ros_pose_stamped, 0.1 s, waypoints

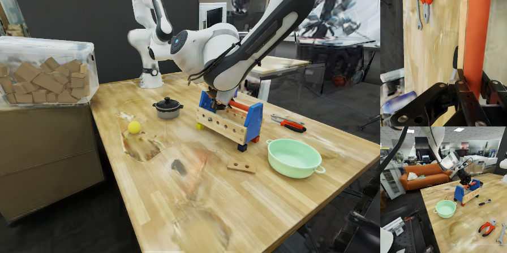R 665 50 141, 4 -72 -70, -3 70 -72, 21. Camera 217 594 426, 69 -53 -49, -61 -79 -1
pose: {position: {x: 0.6650, y: 0.0500, z: 0.1406}, orientation: {x: -0.019, y: 0.921, z: -0.390, w: 0.011}}
gripper: {position: 0.0213}

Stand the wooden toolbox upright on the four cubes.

pose: {position: {x: 0.6638, y: 0.0517, z: 0.1415}, orientation: {x: -0.020, y: 0.921, z: -0.389, w: 0.008}}
gripper: {position: 0.0000}
